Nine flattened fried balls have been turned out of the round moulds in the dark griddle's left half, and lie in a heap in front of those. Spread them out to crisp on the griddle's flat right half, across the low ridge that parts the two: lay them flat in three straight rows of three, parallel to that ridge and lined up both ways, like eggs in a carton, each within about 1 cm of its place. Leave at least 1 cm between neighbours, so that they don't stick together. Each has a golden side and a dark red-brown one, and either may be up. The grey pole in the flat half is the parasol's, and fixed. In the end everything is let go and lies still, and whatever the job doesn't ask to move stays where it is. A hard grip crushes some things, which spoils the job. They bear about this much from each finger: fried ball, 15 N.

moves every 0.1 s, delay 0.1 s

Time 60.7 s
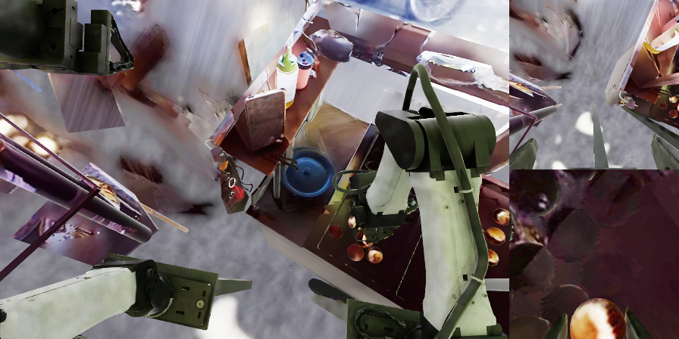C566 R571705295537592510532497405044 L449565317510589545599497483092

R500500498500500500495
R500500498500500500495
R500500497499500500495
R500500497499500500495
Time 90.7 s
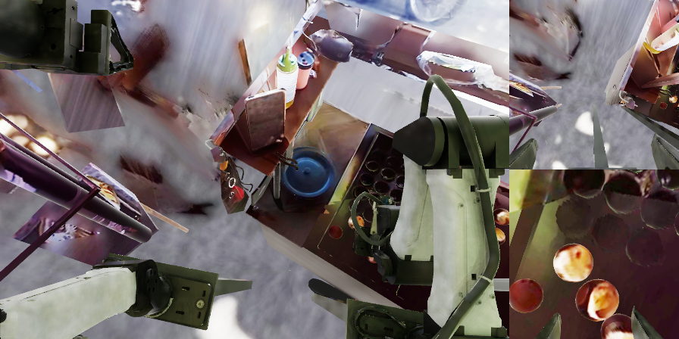C566 R561694283508593537598499481056 L449565317510589545599497483092

hold
hold
hold
R499508500
R499515502
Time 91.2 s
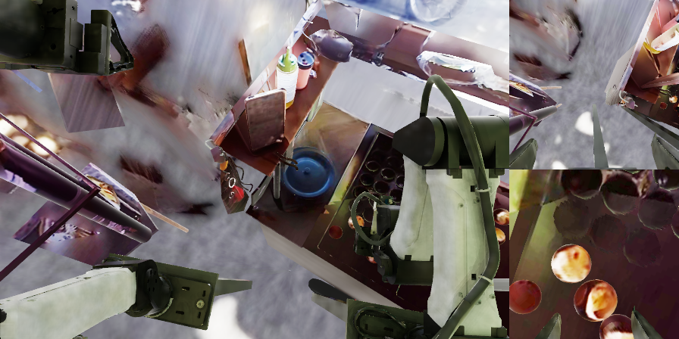C566 R561694283508593537598499480056 L449565317510589545599497483092

R499516502
R499515503
R499513504
R500513503
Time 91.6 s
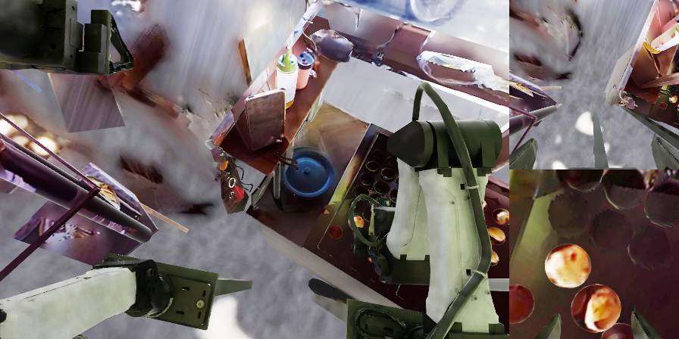C566 R561699283508593536598499480056 L449565317510589545599497483092

R500511502
R500510503
R500510502
R500510502
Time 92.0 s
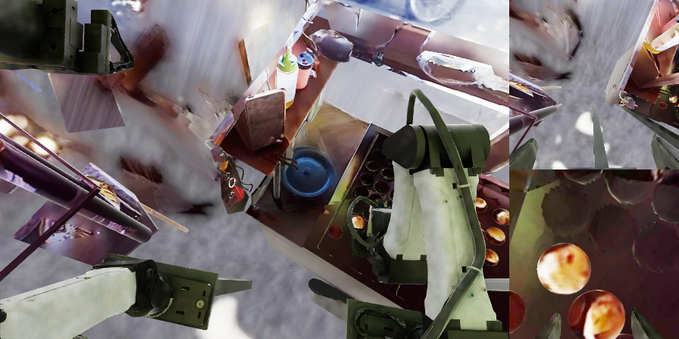C566 R561702283508593536598499480056 L449565317510589545599497483092

R500509502
R500506502
R500503503
R500502503
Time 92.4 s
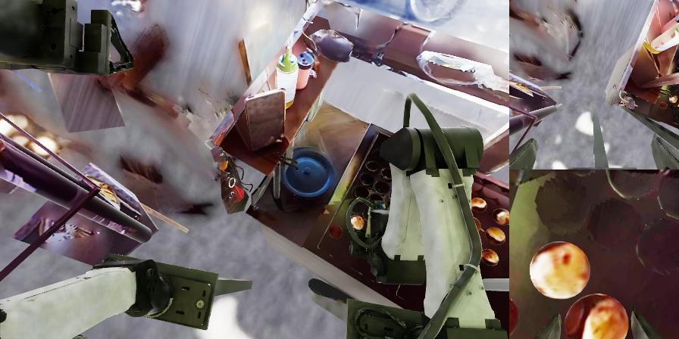C566 R561704283508593536598499480056 L449565317510589545599497483092

R500502503
R500502503
R500501503
hold
hold
